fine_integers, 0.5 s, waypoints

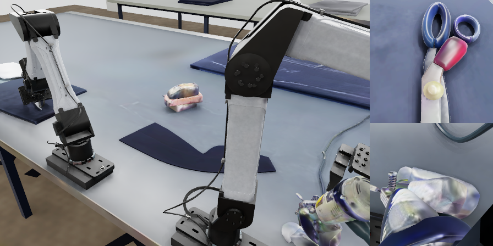R 114 -426 159, 15 26 -95, 9 -96 -25, 94. L 138 709 38, 26 80 -54, 95 -31 -1, 59. Camera -377 -412 535, 70 52 -50, 59 -80 0
11430,-42573,15935,-28742,-1017,-2316,9362,13836,70871,3768,-19038,-13734,-10379,5930

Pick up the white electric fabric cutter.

11172,-42462,15796,-28729,-1103,-2076,9438,13667,69843,2219,-19621,-14121,-9811,5978
